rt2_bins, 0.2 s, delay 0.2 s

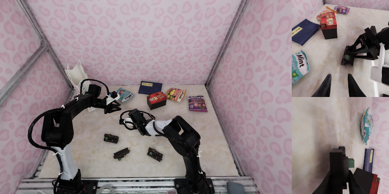R 400 11 45, 71 26 -65, 68 -3 73, 30. L 431 116 129, 16 -82 -54, -98 -21 2, 33. Camera -121 -61 880, 65 0 -76, -1 -100 -1

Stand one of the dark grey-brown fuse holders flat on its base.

0 128 128 128 128 128 128 255 128 128 128 128 128 128 168
